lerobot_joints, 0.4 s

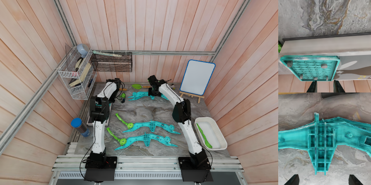R joints 27 146 141 -64 12 29, 527 -73 92, 40 -2 -92, -7 -100 -1, 63. L joints -8 130 114 -74 -25 87, 443 318 92, 4 42 -91, -100 7 -1, 22. Camera -128 67 886, 65 -1 -76, 0 -100 1
{"right_j1.pos": 27.0, "right_j2.pos": 145.8, "right_j3.pos": 140.9, "right_j4.pos": -63.9, "right_j5.pos": 11.7, "right_j6.pos": 29.2, "right_grip.pos": 68, "left_j1.pos": -7.5, "left_j2.pos": 130.1, "left_j3.pos": 113.5, "left_j4.pos": -74.5, "left_j5.pos": -24.9, "left_j6.pos": 86.5, "left_grip.pos": 23}

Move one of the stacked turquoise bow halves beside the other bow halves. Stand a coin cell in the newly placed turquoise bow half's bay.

{"right_j1.pos": 27.0, "right_j2.pos": 145.8, "right_j3.pos": 141.0, "right_j4.pos": -63.9, "right_j5.pos": 11.7, "right_j6.pos": 29.2, "right_grip.pos": 69, "left_j1.pos": -7.2, "left_j2.pos": 130.4, "left_j3.pos": 112.3, "left_j4.pos": -72.5, "left_j5.pos": -24.9, "left_j6.pos": 88.6, "left_grip.pos": 23}
